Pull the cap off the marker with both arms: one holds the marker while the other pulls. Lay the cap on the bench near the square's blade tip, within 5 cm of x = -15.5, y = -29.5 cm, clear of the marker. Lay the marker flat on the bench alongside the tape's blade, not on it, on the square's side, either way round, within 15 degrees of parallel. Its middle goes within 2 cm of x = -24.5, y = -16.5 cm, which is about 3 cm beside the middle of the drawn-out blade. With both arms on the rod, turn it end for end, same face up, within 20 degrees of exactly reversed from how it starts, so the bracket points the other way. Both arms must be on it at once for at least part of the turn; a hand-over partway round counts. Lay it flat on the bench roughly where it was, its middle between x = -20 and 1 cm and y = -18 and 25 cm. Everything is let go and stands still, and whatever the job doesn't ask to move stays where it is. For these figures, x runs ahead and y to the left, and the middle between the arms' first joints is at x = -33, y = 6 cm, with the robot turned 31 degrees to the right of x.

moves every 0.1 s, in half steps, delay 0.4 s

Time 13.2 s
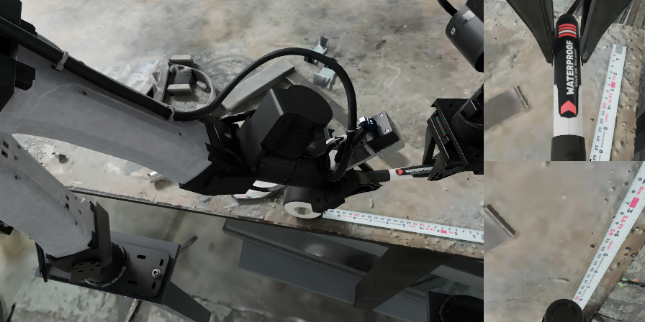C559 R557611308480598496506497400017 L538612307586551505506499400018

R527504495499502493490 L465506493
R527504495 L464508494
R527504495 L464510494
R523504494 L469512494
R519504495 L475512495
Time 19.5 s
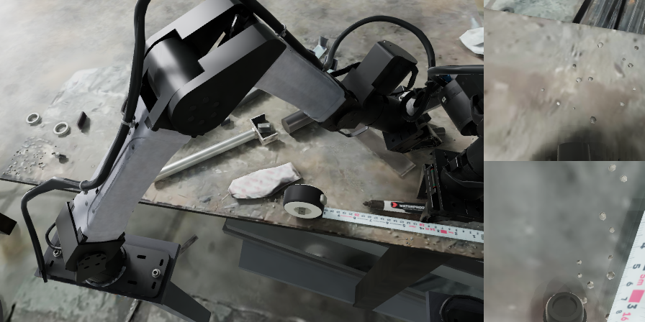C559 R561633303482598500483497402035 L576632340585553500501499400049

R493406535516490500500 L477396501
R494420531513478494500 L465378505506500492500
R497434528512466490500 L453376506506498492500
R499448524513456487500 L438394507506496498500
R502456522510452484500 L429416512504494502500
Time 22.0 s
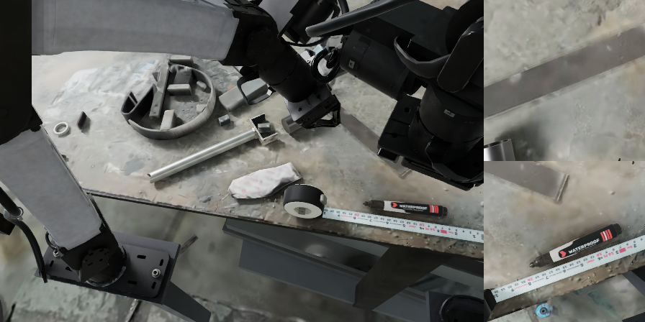C559 R547595303518596521585496448048 L526612340554583510524496403049

R460476505525450495500 L423486507503490510500
R466484503523452494500 L421488506502492512500
R466486500523450494500 L421490506500492513500
R466486500523450494500 L423490504502492512500
R465486498523450494500 L423490504503492510500
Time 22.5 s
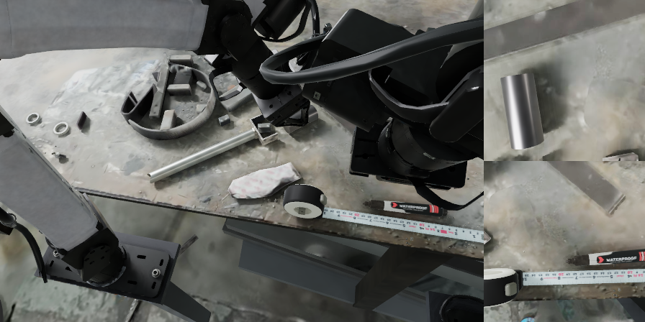C559 R535592303509591539597500478048 L513611341544589512532497405049

R465486498523450494500 L422490503502494509500
R466486497523450496500 L424490503504496507500
R469486497522454498500 L430492501504498505500
R480486498517462496500 L445494499
R485488497515468496500 L451494497
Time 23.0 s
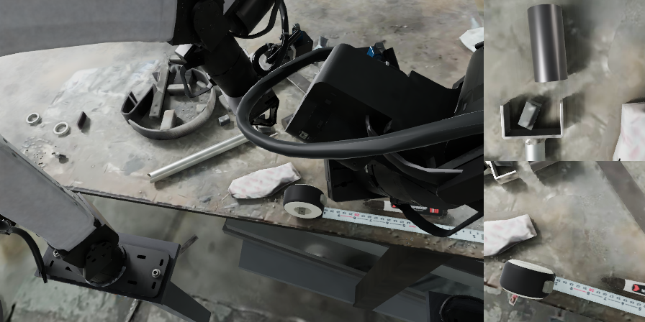C559 R525592303494585552600502509048 L499611341534593511539497408049

R485490497513470497500 L456494495
R485490494512472498500 L460494492
R488490495510476499500 L465494493
R486490493507478502500 L470496492
R492490494504482502500 L477496491
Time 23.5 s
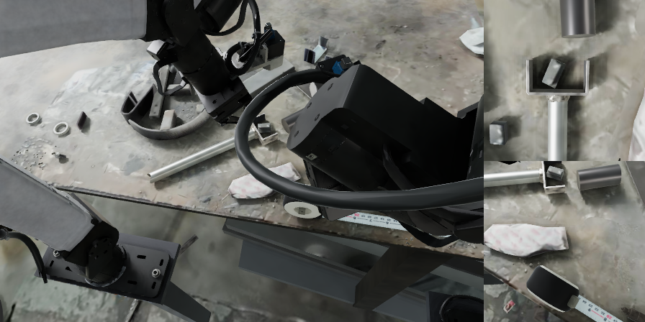C559 R519591303480579558595500532048 L489610343530594512541499409049

R491490492504478502500 L477496488
R488490492507472505500 L474496488
R488490492508472506500 L474496488
R495492494505478503500 L483494488
R499492496503484500500 L487496487
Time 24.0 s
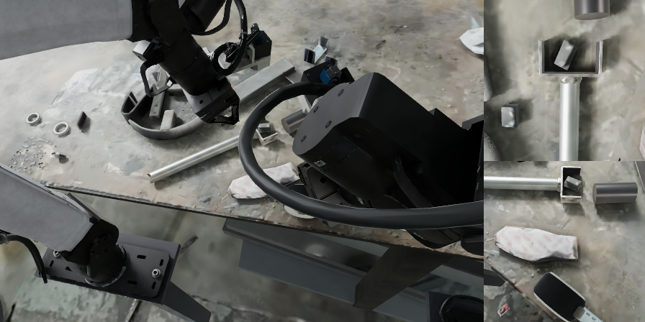C559 R516591303474576560590498543048 L484610343529595513541500409049

R499492498500490500500 L490496488
R500490500500494503500 L490496488
R501488502 L490496488
R501488502 L490496488
R500490500 L494496492
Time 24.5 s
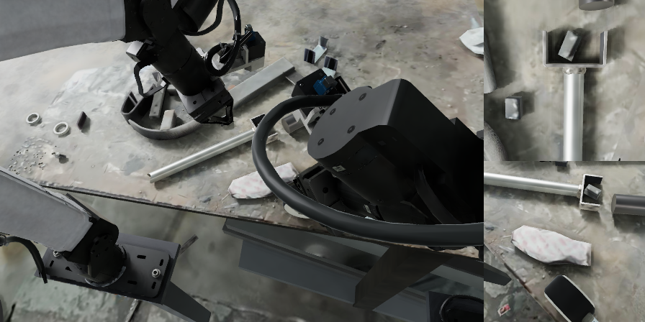C559 R514591301465573558585498553048 L482610343529595513541500409049

R500492500 L498498494
R500496500 L499500496
hold
hold
hold
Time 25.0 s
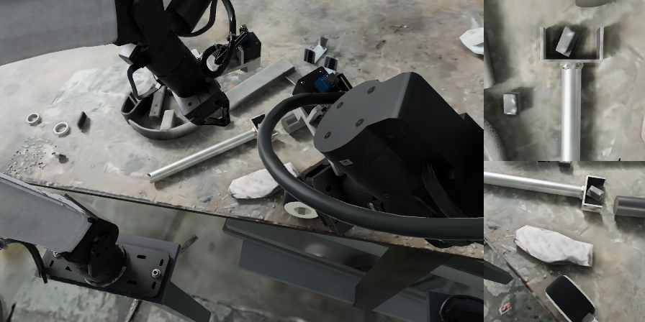C559 R514591301464573558584498555048 L481609342531594513540500409049

L501500502497500505500
L504500502495500509500
L515510511494500521500
L526518522492498530500
L530540524491498539500
L529556525492496540500
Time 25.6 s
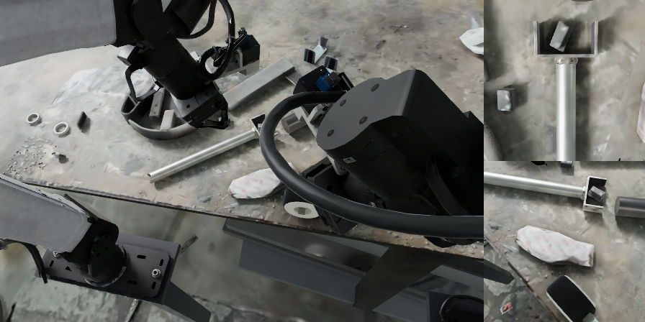C559 R514590301463573557583499555048 L480610341530595511540498408049

L523566525495496535500
L518570524499496530500
L512568521504496520500
L514568523507498512500
L509554514506498508500
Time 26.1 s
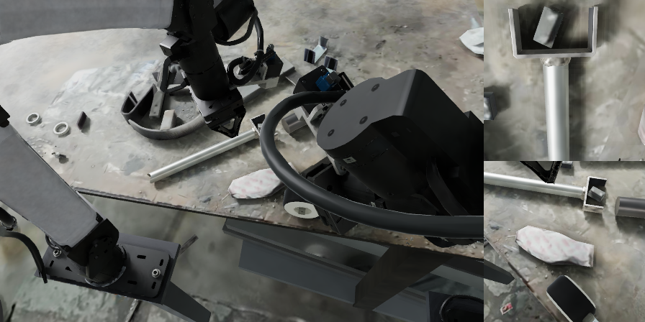C559 R514590301463573557583499555048 L484618341510599499539495408049

L497548500501498510500
L497534497501498510500
L500522500502500509500
L501518502504500507500
L501518502502500506500
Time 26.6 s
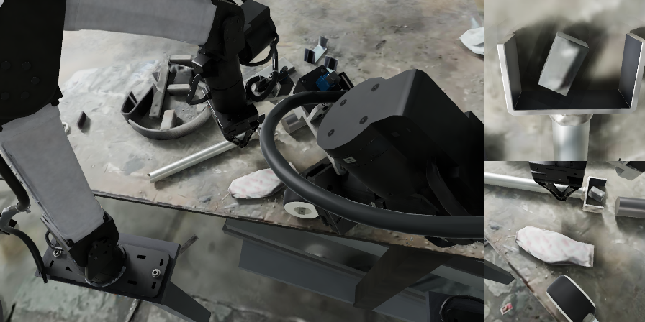C559 R514590301463573557583499555048 L486630344503600498540497408049

L500518500501500507500
L500516500501500507500
L500512500502500506500
L501506502
L500502503501498502460
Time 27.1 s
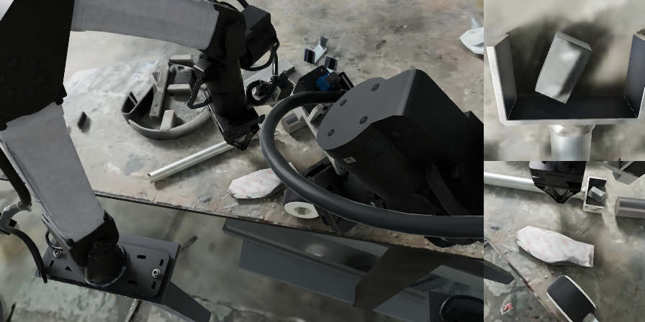C559 R514590301463573557583499555048 L486632344502600498540497409049

L498502501500498503460
L500502500500500500474
L500502500500500500481
L500502500500500500481
L500502500500500500481
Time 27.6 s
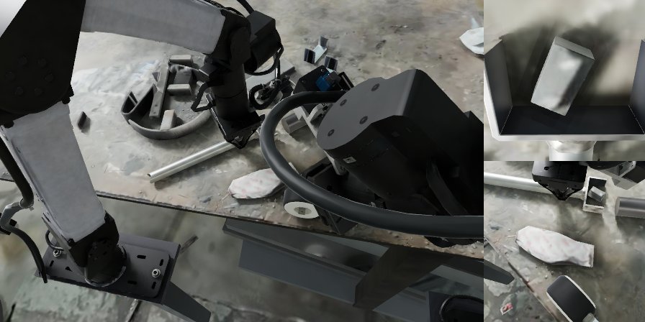C559 R514590301463573557583499555048 L486633344500600499541499409023

L500494500
L500486500
L500464500
L503442503
L506418508
L518398522511500491490
L522386526514492488490
L518384524515486487490
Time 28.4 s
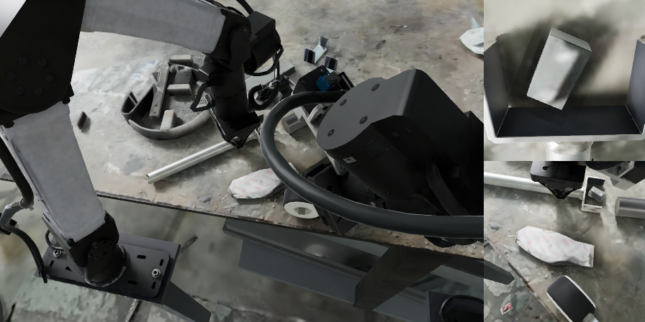C559 R514590301463573557583499555048 L485633342497600496541498409020

L511394522515472487490
L504404520514462488490
L499420521512454490490
L497432521512448490490
L491444520512446490490
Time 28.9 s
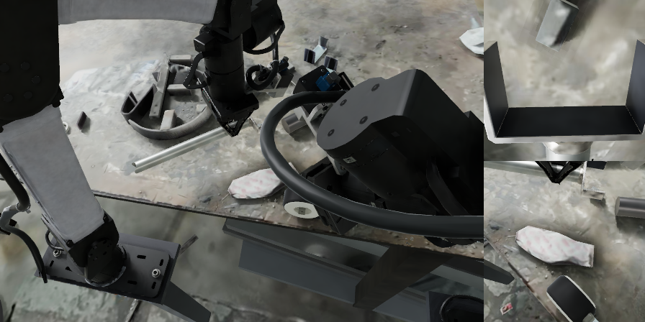C559 R514590301463573557583499555048 L484620342495600494545497411020

L490450519512444490490
L490454519514444491490
L487456516511442491490
L484460516511442491490
L482460513509442492490
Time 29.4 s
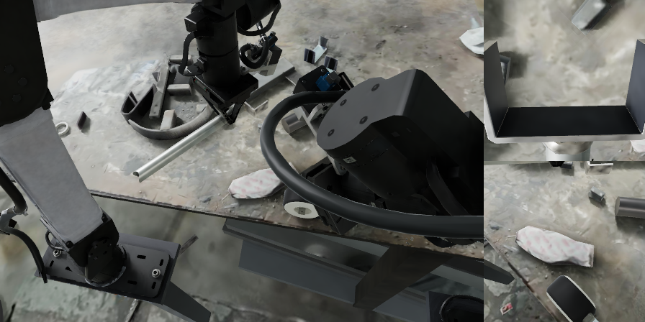C559 R514590301463573557583499555048 L483614343495600494567499426020

R498500501 L482464510509444492490
L480466507508444494490
R491502508 L478468505508444494490
R483504511 L478470505506442495490
R470512523 L477472504506442495490
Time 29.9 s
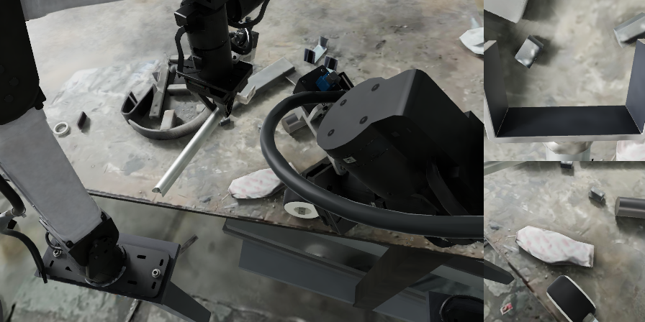C559 R514590301463573557583499555048 L481612345497600496588501452020

R457516530 L477472504506442495490
R447514536 L477472504506444495490
R440506537 L477472504508444494490
R438504538 L477472504508444494490
R437506537 L478472505508444494490
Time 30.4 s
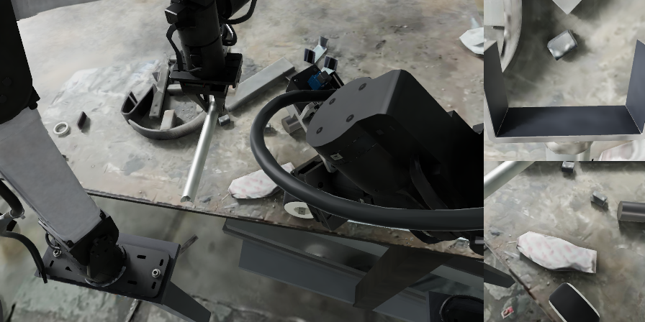C559 R512592303463573558584499554048 L478611346497600496599502484020

R437508537 L480472507508444494490
R440508534 L481472505506448495490
R451506525 L484472503506458495490
R457504520 L487472503508464494490
R460502518 L488472502508468494490
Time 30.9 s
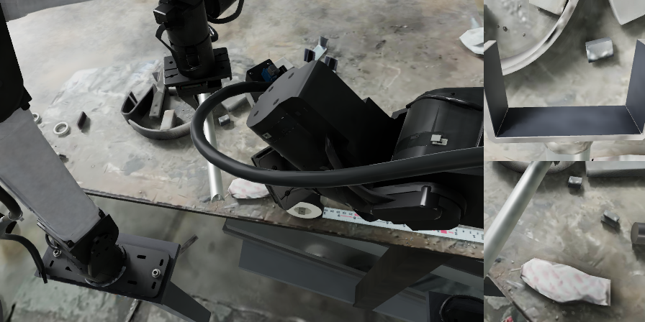C559 R502596311465573559585498553048 L474611346497600496598503518020

R462500516 L488472502508472494490
R465502514 L490474503508476494490
R466502513500494503500 L490474503508480494490
R471500509500494503500 L491474502508484494490
R474502509 L493472504508486494490
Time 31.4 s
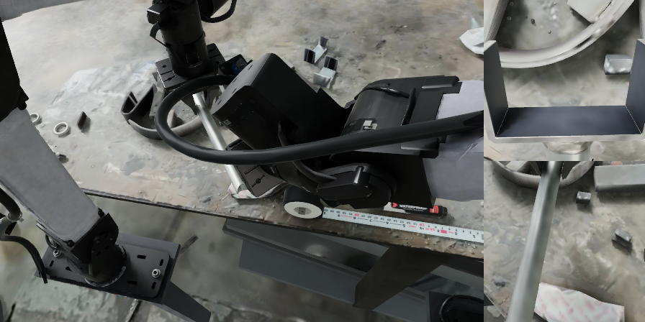C559 R495598316465573559585498553048 L473611346497600496592504540020

R472500510 L493472504508484494490
R471502512 L493472504506484492490
R474500509 L493472504506488492490
R478500505 L494472502506492492490
R481498503 L497472503506494492490
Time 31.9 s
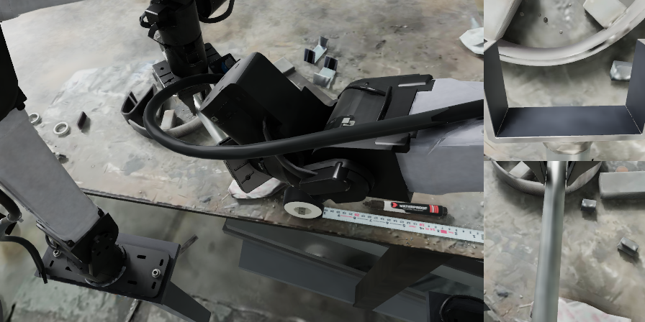C559 R492599318465572559585497553048 L472611346497600496587505549020

R481498503 L497472503506496492490
R481498503 L497472503506496492490
R481498503 L498476501505498493490
R487500500 L499486498
R492502499 L500494500
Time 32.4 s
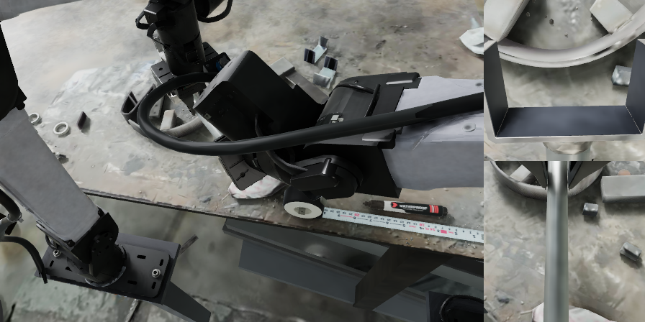C559 R491599319465572560585497553048 L471611347497600496584504553020

R496500498
hold
L504498499
L506498501
L503498500
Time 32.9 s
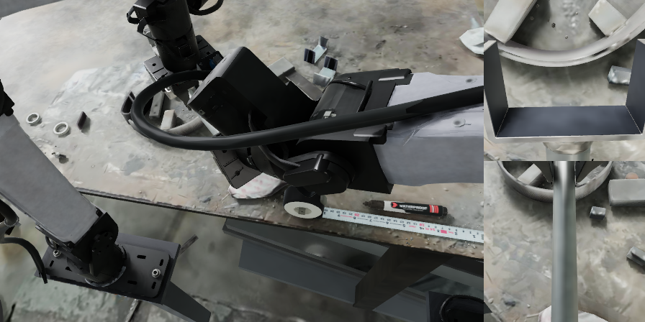C559 R488599319463572558584499555048 L470608347499600499584501555020

hold
hold
hold
hold
hold
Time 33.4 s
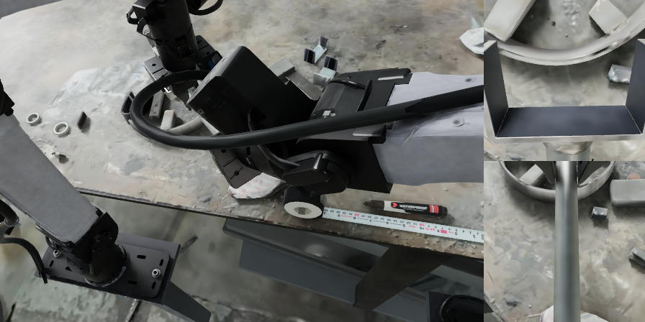C559 R488599319463572558583499555048 L470608347500600499584501555020

R497508505
R495514512
R488528523
R485536528
R485534526
R488528520
R488520517
R487516516
R490516513
R491516510
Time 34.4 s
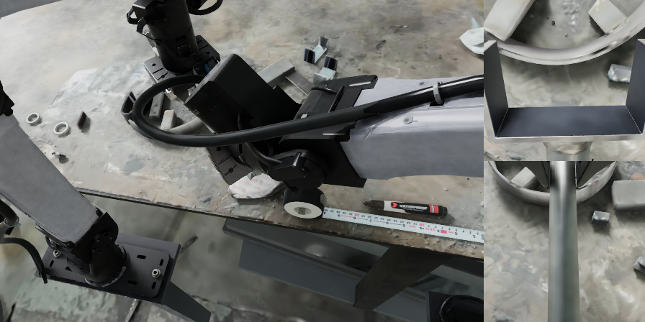C559 R486605324464573558584498554048 L470608347500600499584501555020

R494512508
R492510509498500501500
R493512511
R493510511
R497508505
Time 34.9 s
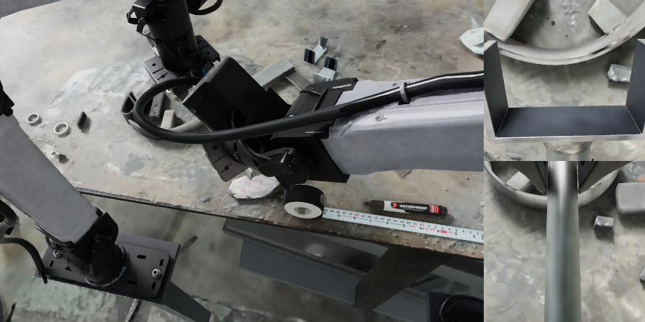C559 R484608327463573558584498555048 L471608347500600499584501555020

R497504503
hold
hold
hold
hold
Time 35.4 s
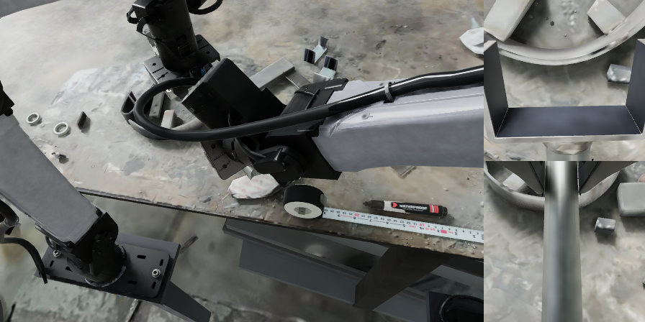C559 R483610329464573558584499554048 L471608347500600499584501555020

hold
hold
R500500500500500500460
R500500500500500500460
R500500500500500500474
R500500500500500500481
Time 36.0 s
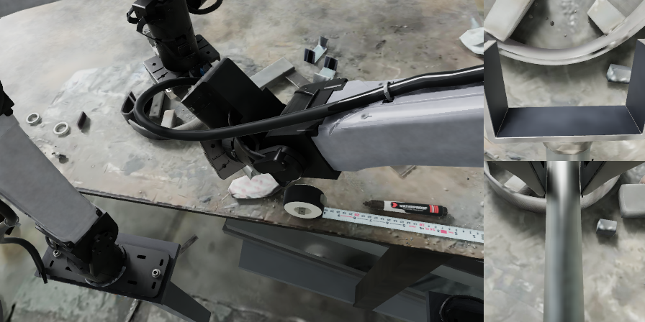C559 R483610329463573558584499555048 L471608347500600499584501555020

R500500500500500500481
R500500500500500500481
hold
hold
hold
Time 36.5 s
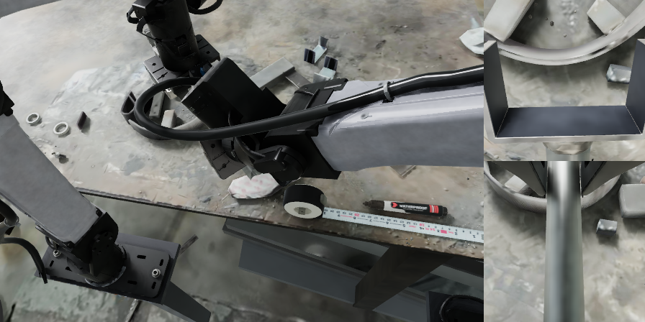C559 R483610329463573558584499555019 L471608347500600499584501555020

hold
R498500501500496500490 L496500501500496500490
R497500503500492500490 L492500499500492500490
R490500506500480500490 L479500499500480500490
R485502510499470498490 L468502496500470500490
R479504509499460498490 L455504490498460501490
R474508506496452498490 L449508483497454500490
R474510506494448499490 L446512480496448501490
R474512506494446499490 L450514477496446501490
R475512505493446501490 L453514474496446501490
R475512505493446501490 L456514472496446501490
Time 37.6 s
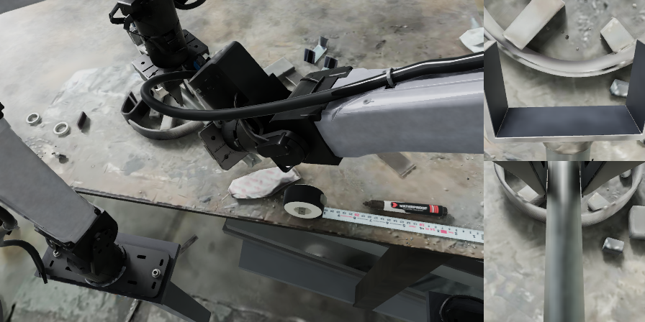C559 R481609332455572553575498566020 L466606348500600501575499566020

R475512505492446499490 L459514472496446501490
R477512504492446499490 L460514471496446501490
R478514502493452501490 L466514471496452501490
R480514498493456501490 L471514472494456499490
R485514494491468502490 L481514474494466499490
